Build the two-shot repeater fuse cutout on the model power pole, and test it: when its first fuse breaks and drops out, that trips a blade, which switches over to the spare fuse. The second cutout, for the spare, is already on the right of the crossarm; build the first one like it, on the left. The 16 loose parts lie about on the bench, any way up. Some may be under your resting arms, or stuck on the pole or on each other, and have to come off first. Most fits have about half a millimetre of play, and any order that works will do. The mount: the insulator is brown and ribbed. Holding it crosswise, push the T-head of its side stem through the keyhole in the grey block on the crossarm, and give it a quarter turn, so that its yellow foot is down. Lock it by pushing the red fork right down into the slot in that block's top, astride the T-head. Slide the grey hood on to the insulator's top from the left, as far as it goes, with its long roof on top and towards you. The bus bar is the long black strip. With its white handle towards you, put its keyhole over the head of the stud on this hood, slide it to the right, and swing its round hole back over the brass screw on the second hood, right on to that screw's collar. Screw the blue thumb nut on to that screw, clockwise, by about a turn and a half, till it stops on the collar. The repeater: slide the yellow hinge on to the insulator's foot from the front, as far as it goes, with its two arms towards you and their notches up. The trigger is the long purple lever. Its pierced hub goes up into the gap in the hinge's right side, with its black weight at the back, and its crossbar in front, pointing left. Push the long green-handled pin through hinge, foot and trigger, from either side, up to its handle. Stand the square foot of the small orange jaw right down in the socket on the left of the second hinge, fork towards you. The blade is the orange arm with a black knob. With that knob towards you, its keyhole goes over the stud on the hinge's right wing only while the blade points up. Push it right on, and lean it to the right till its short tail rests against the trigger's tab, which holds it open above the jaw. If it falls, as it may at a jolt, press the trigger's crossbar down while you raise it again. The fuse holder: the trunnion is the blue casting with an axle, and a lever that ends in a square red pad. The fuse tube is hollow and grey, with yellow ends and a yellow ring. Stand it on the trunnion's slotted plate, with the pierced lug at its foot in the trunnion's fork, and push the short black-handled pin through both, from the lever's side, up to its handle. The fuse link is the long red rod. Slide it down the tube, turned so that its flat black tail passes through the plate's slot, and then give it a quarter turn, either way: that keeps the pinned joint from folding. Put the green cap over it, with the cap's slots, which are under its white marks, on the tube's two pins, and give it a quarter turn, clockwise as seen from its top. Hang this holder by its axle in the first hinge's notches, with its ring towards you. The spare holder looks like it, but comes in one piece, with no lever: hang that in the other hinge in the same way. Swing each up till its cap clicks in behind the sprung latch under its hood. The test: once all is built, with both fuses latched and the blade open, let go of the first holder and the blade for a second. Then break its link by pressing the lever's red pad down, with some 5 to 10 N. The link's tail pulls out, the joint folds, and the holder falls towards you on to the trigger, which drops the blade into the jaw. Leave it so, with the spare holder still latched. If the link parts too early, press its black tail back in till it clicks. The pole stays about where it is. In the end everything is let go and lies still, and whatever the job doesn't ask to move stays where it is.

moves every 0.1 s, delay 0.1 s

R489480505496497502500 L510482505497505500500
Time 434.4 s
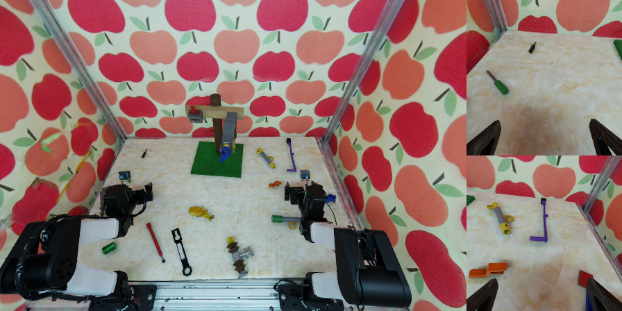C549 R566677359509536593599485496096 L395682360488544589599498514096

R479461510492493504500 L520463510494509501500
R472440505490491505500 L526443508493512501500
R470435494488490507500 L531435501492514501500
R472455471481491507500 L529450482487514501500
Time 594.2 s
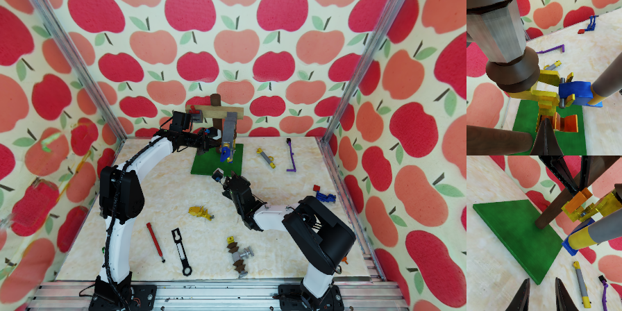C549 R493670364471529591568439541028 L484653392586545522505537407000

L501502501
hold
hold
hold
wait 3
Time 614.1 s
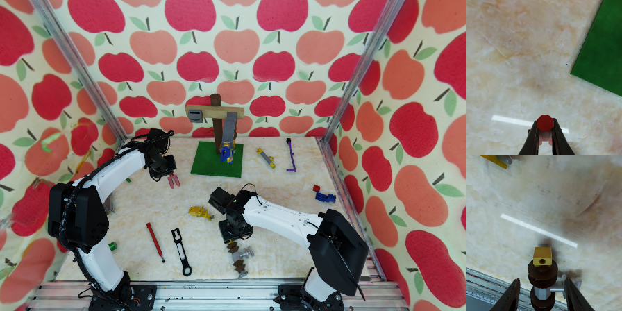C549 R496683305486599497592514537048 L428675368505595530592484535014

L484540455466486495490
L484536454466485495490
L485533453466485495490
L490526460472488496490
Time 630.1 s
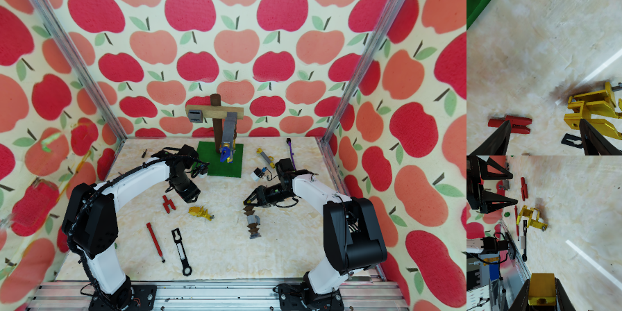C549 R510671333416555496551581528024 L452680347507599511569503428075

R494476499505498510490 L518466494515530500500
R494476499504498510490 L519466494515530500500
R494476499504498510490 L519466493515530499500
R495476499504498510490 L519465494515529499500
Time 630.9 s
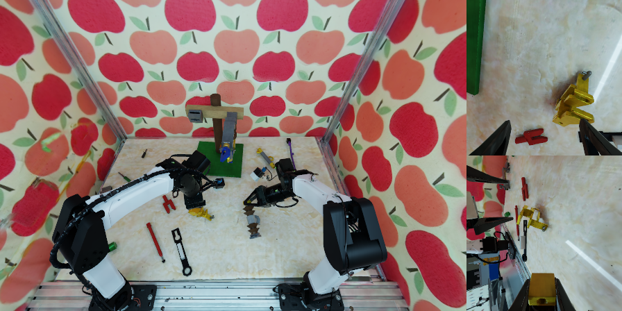C549 R510671333416554496551581529024 L464674341511597522520519404075

R495476500504499509490 L518465491515529500500
R495476500504499509490 L519465490515529499500
R495476500504499509490 L519465490516529499500
R495476499504499509490 L518465489516529500500
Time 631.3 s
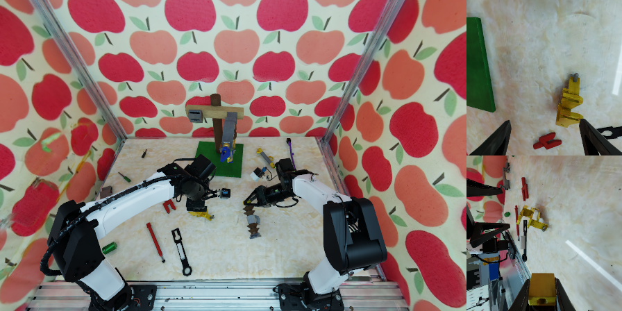C549 R510671333416554496551581529024 L470671337515595526492528404075

R495477499504499509490 L518464489516529500500
R495477499504499509490 L519464489516529499500
R495477499504498509490 L518465488516529499500
R495477499504499509490 L519466487516529499500
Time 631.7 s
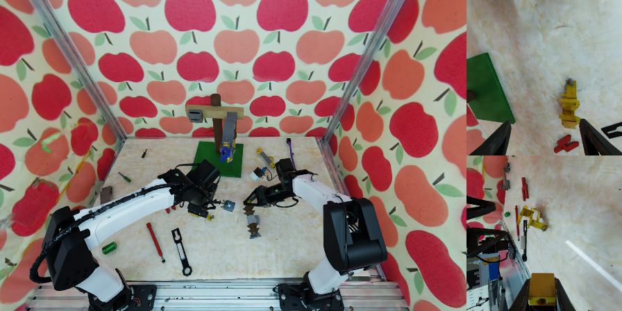C549 R510671333416554496551581529024 L475668333519593531466536413075

R495477499504499509490 L520466487516529499500
R495477499503499509490 L522467487516528499500
R495477499503499509490 L524468486515528499500
R495476499504499509490 L526469486515529499500
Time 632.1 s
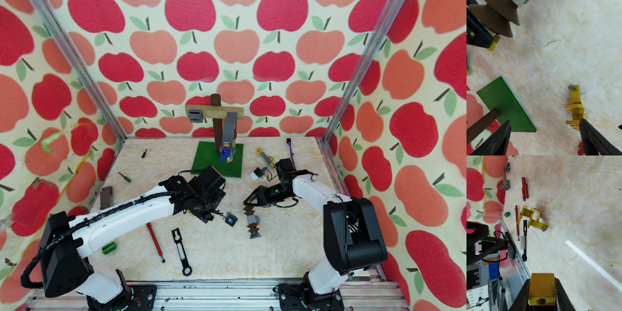C549 R510671333416554496551581529024 L483665328525591534440542432075

R495477499504499509490 L527469485515529499500
R495477499504499509490 L531470485515529498500
R495477499503499509490 L534471484514529497500
R495477499503499509490 L537472484514529497500
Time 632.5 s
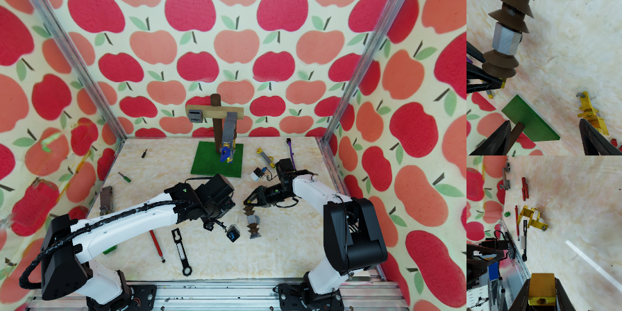C549 R510671333416554496551581530024 L491664322531589534422544455075

R495477499503499509490 L539474484513529497500
R495477500503499509490 L530475491510521496500
R495477500503499509490 L527475491509519496500
R495478499503498509490 L525475491509518495500
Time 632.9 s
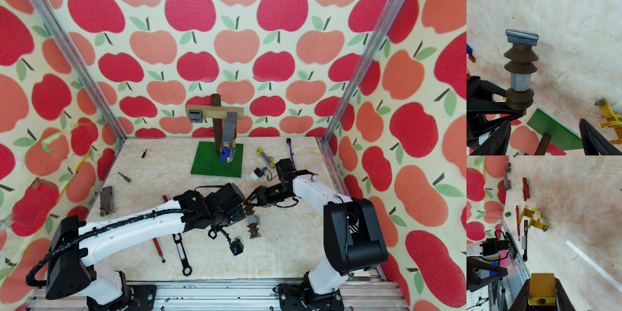C549 R509670333416554496550581530024 L498664317536587533414544476075

R495480499503498508490 L527475490509518495500
R495481500503499508490 L522476491507515495500
R495481500503499507490 L518479498505510494500
R496481500503499507490 L514481503504506493500
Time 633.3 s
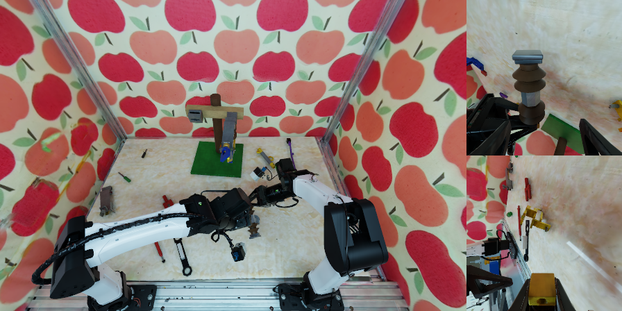C549 R509670332415553496549582530024 L503664315539587532410543491075

R496481500503499507490 L513483505503504493500
R496482500502499507490 L513484504502503493500
R496482500502499507490 L511485504502503494500
R496482500502499507490 L511485504502503494500
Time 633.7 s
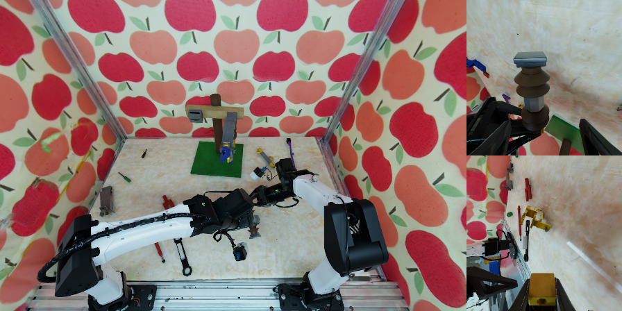C549 R509670332415553496549582530024 L506666316539586532411544492075

R496482500503499507490 L511485504502503493500
R495482500503499507490 L510483504502503493500
R496482500503499507490 L508482503502503494500
R496482500502499507490 L506482502501502494500
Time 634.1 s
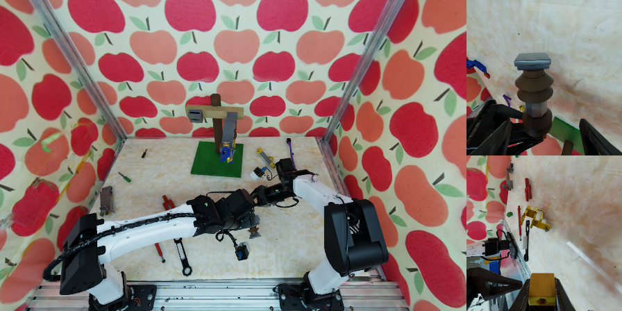C549 R509670332415553496549582530024 L507667316540585533411545493075

R496482500502499507490 L505482501501502495500
R496482500502499507490 L505481501501502495500
R496482500503499507490 L505481501501502495500
R496482501503499507490 L504481501501502495500
R496482500503499507490 L504480501501502494500
R496482500502499507490 L504480501501502494500
R496482500502499507490 L504480501501502494500
R496482500502499507490 L504481501501502495500
R496482500503499507490 L504481501501502495500
R495482500503499507490 L504481501501502495500
R496483500503499506490 L504481501501502495500
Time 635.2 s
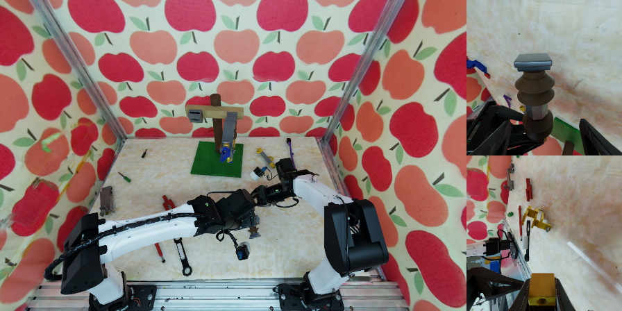C549 R509669332415552496548582531024 L507667316540585533411545493075

R496485500502499506490 L504481501501502495500
R497487500501499505490 L504481501501502495500
R497487500502499505490 L504481501501502495500
R497487501502499505490 L504481500501502495500
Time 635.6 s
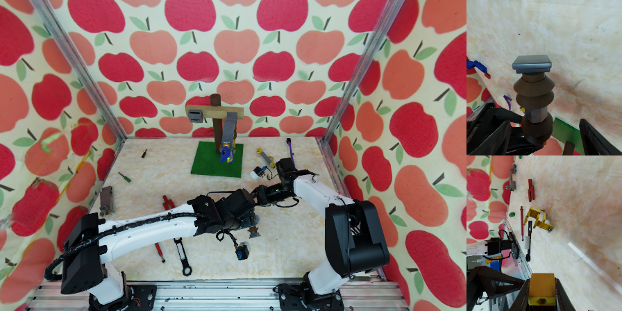C549 R509668332414551496548582531024 L508667317541585532411545494075

R497487501502499505490 L503483500501501495500
R497487501502499505490 L501487499501501497500
R497487501502499505490 L501490499
R497487501502499505490 L501491500
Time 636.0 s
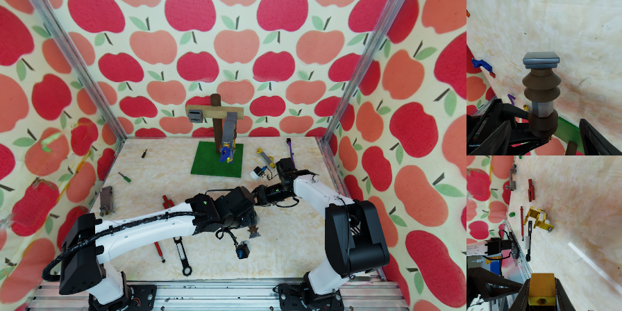C549 R509668332414551496548582531024 L508665317543584532412547495075

R496487501502499505490 L500491500
R497488502502499504490 L500492500
R498490502502499503490 L500493500
R498492502502500503490 L500492499
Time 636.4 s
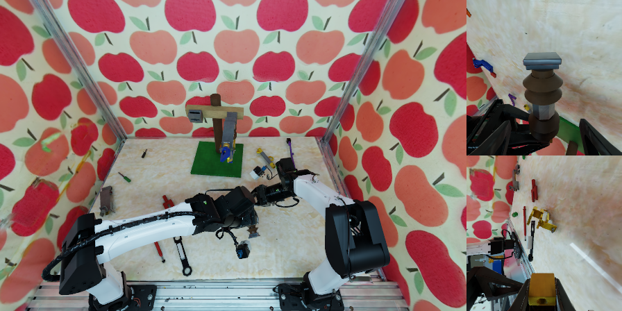C549 R508667332413549496545583531024 L508665317544584532412547495075

R499493502502500502490 L500492500
R499494502 L500492500
R499495501 L500493500
R499495501 L499493499
R499495501 L499493499
R499495501 L499493499
R499495501 L499493499
R499495501 L499493499
R499496501 L499494500
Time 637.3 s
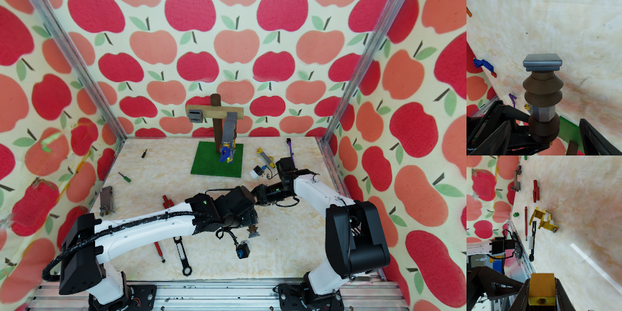C549 R508666332413548496545584532024 L509664317544584532412548495075

R500497501 L499495500
R500498501 L500498500
hold
hold
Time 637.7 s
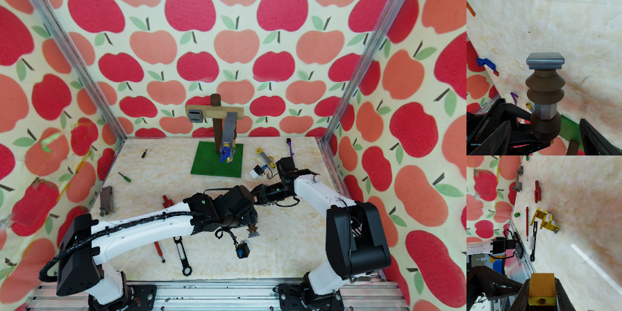C549 R508665332412548496544584532024 L509663317545583533413549495075

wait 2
L503507500499499500500
L507513500498499499500
L508516500
L509520502
L509524504
L507527504497499502500
L505527504497499502500
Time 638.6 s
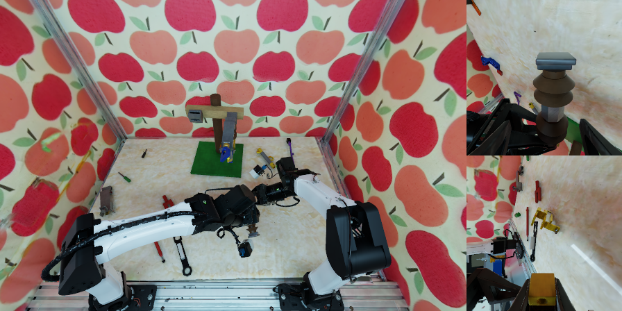C549 R508665332412548496544584533024 L511663317547582533414551496075

L505524504497499502500
L505523504
L506524504
L505522503
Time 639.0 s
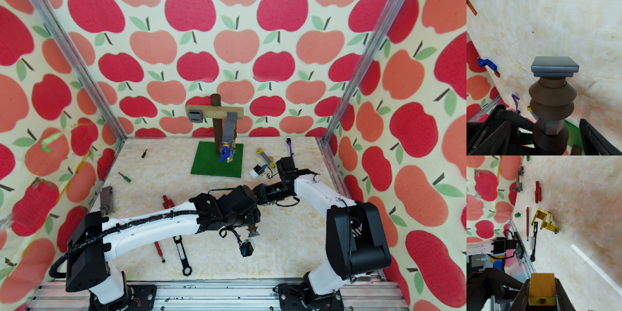C549 R508665332412548496544584533024 L512667318547583532414551495075

L504519503
L503516502
L502515502
L502516502
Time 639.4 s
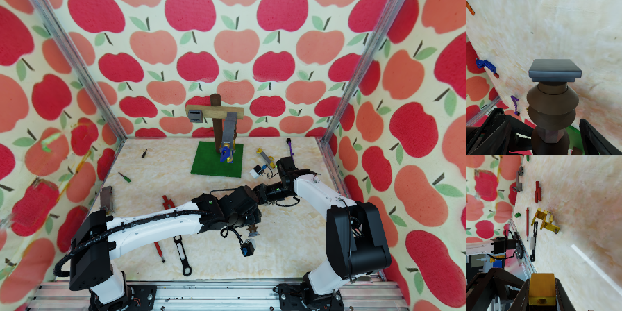C549 R508665332412548496544584533024 L513667319547583532414551495075

L502516501
L502516501
L501516501
L501516501
L501516501
L501516501
L501516501
L501515501
L499511500
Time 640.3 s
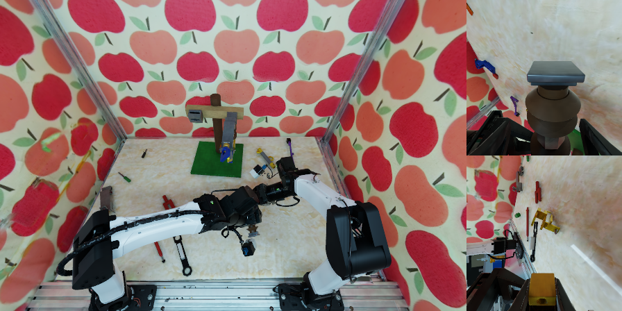C549 R508665332412548496544584533024 L513670319546583531414550495075

L499507500
L498504499
L498504499
L498504499
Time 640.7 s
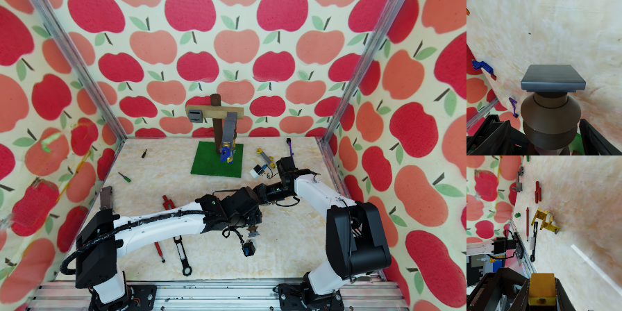C549 R508665332412548496544584533024 L513670319546583531414550494075

L498504499
L498504499
L498504499
L498504499
L498504499
L498504499
L499502499
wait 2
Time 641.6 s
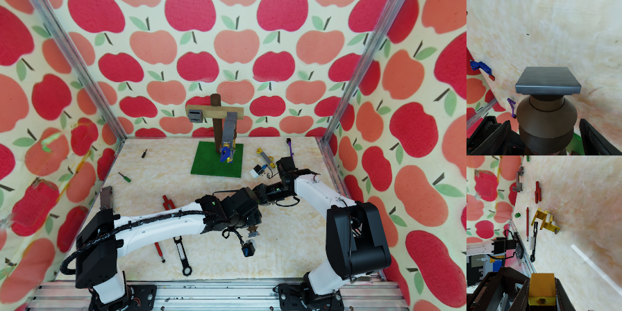C549 R508665332412548496544584533024 L513671319545584531413550494075

hold
L500501500500500500460
L500501500500500500460
L500501500500500500460
L500501500500500500465
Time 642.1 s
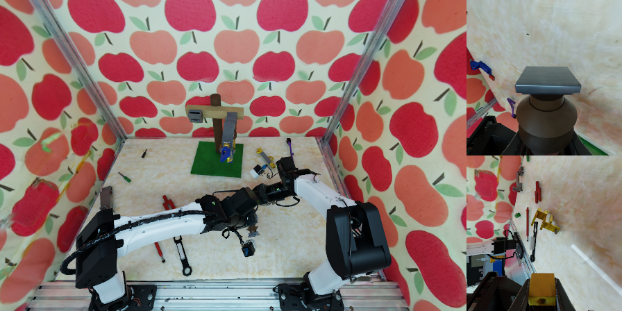C549 R508665332412548496544584533024 L513671320545584531413550493029

L500501499500500500473
L500501499500500500473
L500501499500500500473
hold
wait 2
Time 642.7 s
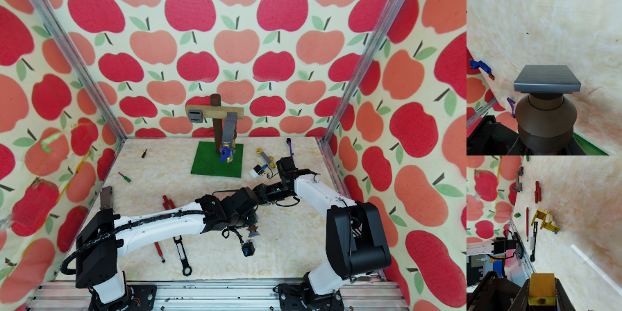C549 R508665332412548496544584533024 L513671320545583531413550493029

hold
R499500500500500500525
R499500500500500501525
R500500500500500500522
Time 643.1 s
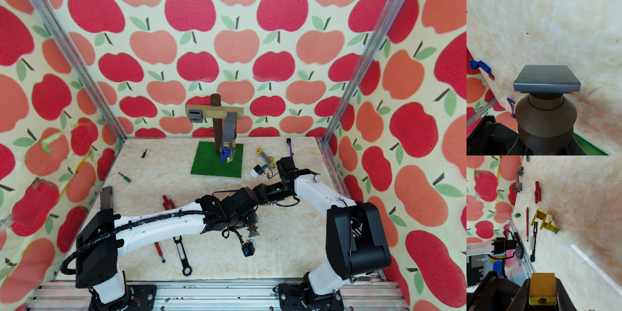C549 R508664332411546496543585532047 L512673319545584531413549493029

R501504500 L502495501
R502506500 L504492502
R502506500 L504492502
R502506500 L503492502
R502506500 L504492502
R502506500 L504492502
R502506500 L504492502
R502506500 L503492502
R502506500 L503492502
R502506500 L503492502
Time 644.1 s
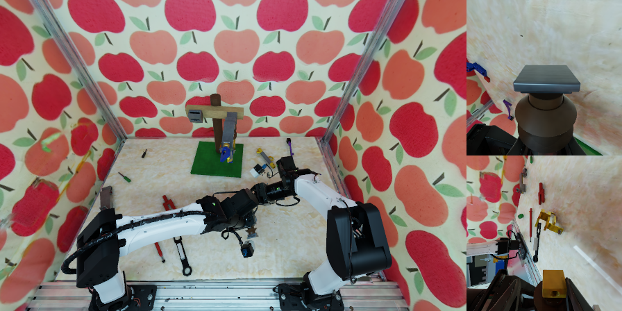C549 R508664332411546496542585532048 L512673319544585530413548492029

R501505500 L504492502
R501505500 L503492502
R500504500 L503492502
R500503499 L503492502
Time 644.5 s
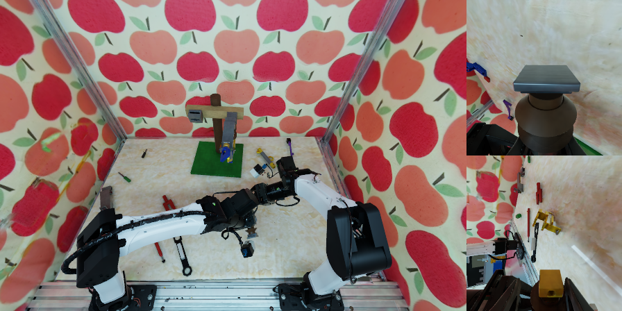C549 R508664332412547496544584533048 L512673319544585530413548492029

R500503499 L504492502
R500503499 L504492502
R500502499 L503492502
R500502499 L503492502
R500502499 L504492502
R500502499 L504492502
R500502499 L504492502
R500502499 L503492502
R500502499 L503492502
R500502500 L503493502
R500502500 L503493501
L503493501
L503493501
L503493502
L503493502
L502494502
L501495501
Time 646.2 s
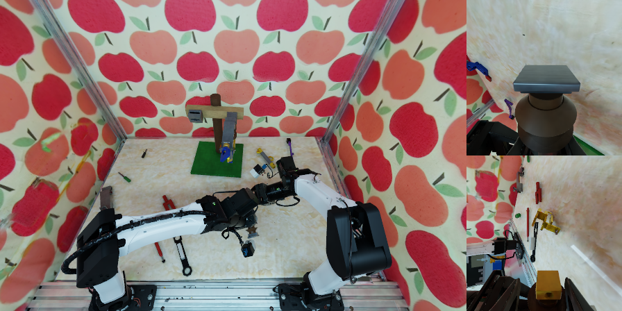C549 R508665332412548496544584533048 L512673319544584531413549493029

L501496501
L501496501
L501496501
L501496501
L502496500
L501496501
L501496501
L501496501
L502496500
R510494500 L502496500
R520489500 L501496501
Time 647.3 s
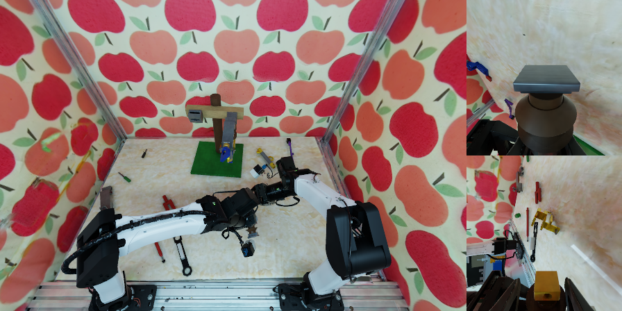C549 R508665332412548496544584533048 L512673319544584531413549493029

R527484501 L501496501
R529482499 L501496501
R518487494 L498485492500495498490
R508493492498497501500 L495474482500489497490
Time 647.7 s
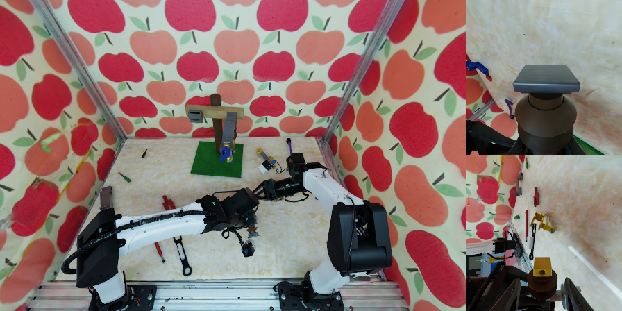C549 R517660335413548499545582534048 L512673319544584531413549492029

R501497491498497501500 L492463474499485496490
R499498494 L493464480500487496490
R499497497 L488461485500483494490
R499497498 L482463487499479493490
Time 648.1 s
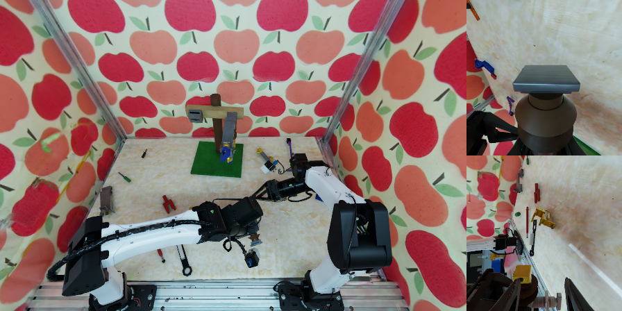C549 R518660333413549497545583534048 L513664310545583532416552483029

R499497498 L480471490499480495490
R499497499 L480471494498479493490
R499497499 L480473500497477491490
R499497499 L478473505497474489490
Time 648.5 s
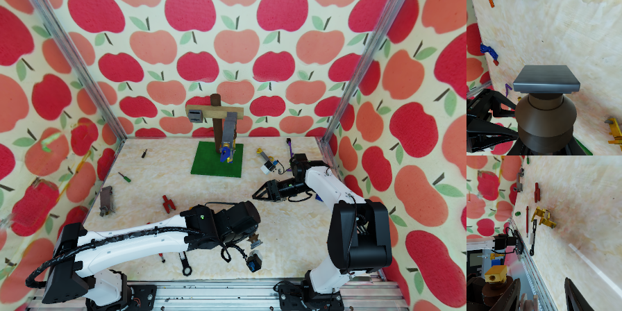C549 R518660333413549497545583534048 L508657307543582537424556467029

R499497499 L478471506497473487490
R499497499 L478473510497472485490
R499497499 L478478513496472485490
R499497499 L478484516496472485490
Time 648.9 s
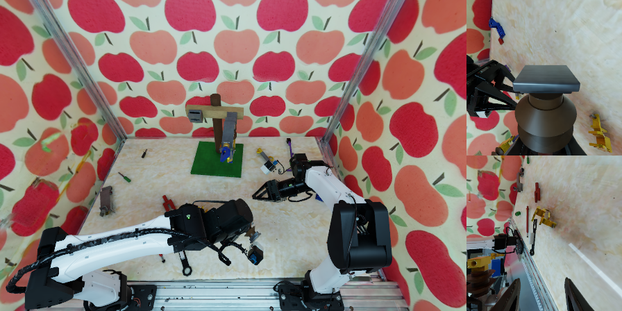C549 R518660333413549496545583534048 L504648308545577544443563448029

R499498500 L478488516495473486490
R499498500 L477489518495473485490
L478487518496473484490
L478486517496473483490
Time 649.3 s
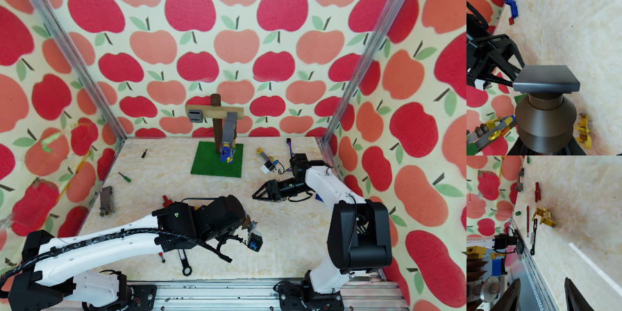C549 R518660333413549496545583533048 L499645311544575549465565432029

L480484518497474482490
L480485519497474481490
L481485520497474481490
L481485521497474480490
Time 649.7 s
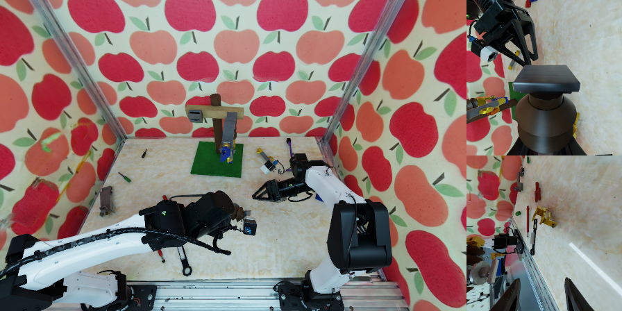C549 R518660333413549496545583533048 L494642314544572554488564424029

L482485521498474479490
L481486521498474479490
L481485520498475479490
L481484520499475478490
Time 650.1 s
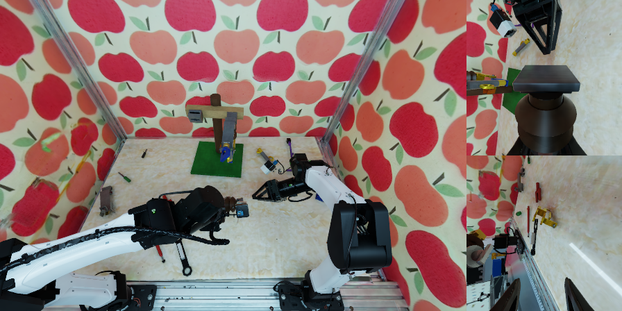C549 R518660333412548496544583533048 L489640318543568559515559421029

L481484520499475478490
L481484520499475477490
L481485522499475477490
L481486521499477478490
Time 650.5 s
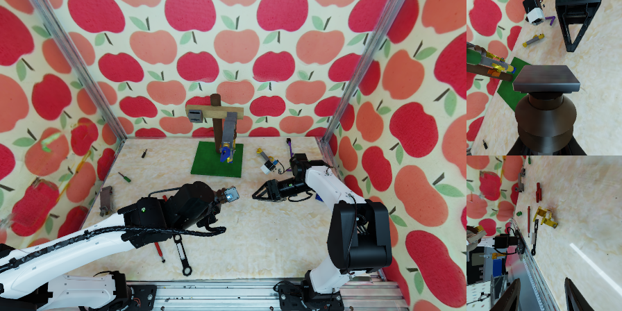C549 R518660333412548496544583533048 L484636322541563566545548425029

L482487519500479480490
L485488517501482483490
L489490513502486487490
L490490512503488489490
